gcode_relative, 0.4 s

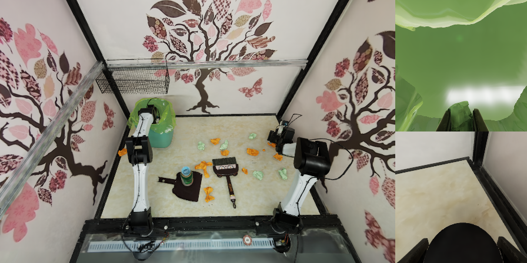R 509 -462 65, 83 -26 -49, -30 -95 0, 76. L 515 322 50, 7 -1 -100, -7 -100 1, 22. Camera -125 56 888, 63 0 -77, -2 -100 -1

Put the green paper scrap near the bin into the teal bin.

T1 G91 G1 X-0.1 Y-0.1 Z0.0 A0.0 B0.0 C0.0 S74.6
T2 G91 G1 X-0.9 Y0.3 Z1.3 A0.3 B-0.3 C0.0 S0.0
